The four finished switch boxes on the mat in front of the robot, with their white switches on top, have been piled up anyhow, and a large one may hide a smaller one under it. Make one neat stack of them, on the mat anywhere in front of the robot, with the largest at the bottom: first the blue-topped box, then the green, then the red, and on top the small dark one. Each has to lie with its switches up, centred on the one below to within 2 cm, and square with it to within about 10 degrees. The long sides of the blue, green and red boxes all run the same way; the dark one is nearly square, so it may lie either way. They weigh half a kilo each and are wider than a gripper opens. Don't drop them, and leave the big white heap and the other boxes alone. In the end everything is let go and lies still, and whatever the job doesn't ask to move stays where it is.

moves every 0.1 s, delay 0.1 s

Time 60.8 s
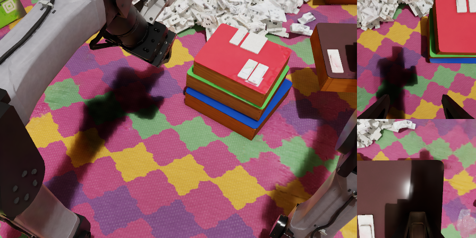C557 R595624371503590543600501492021 L491626370526588539584499446071

R450470495494520499490
R459480495496521498490
R469488496496522497490
R485491496497519496490
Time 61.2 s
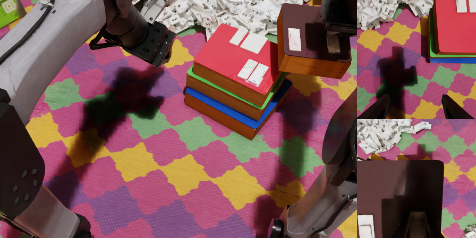C557 R574617372504593538598503482021 L491626370526588539584499446071

R486491500499519495490
R482492504500518494490
R475493507500518493490
R482494507501515493490
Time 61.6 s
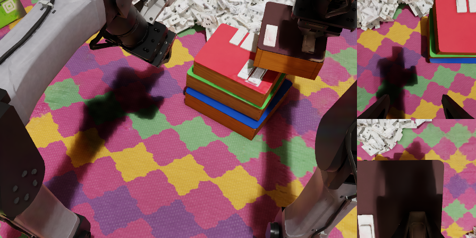C557 R563616372508594534595503470021 L491626370526588539584499446071

R484498508500516493490
R488504509499518493490
R490506510498518492490
R489507512498515492490
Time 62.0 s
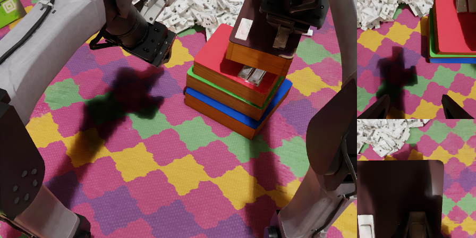C557 R552615373511593534592504461021 L491626370526588539584499446071

R496506510498513492490
R503506509499511491490
R507507507500510491490
R508508507499508491490
